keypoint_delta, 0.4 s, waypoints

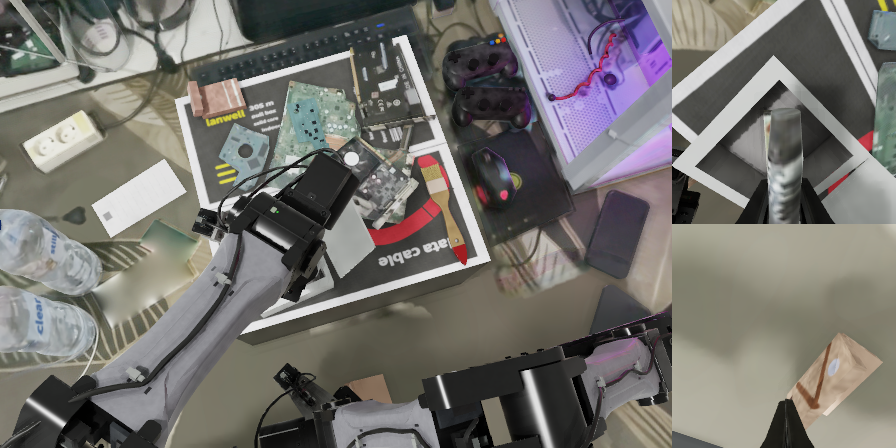R 0 946 -62, -4 100 0, 68 3 73, 0. L -65 754 159, -9 99 15, 34 -11 93, 22. Camera 1038, 0 97 26, 100 0 0

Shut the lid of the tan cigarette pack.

R497531496511500503511499503 L497503500495501487501498507
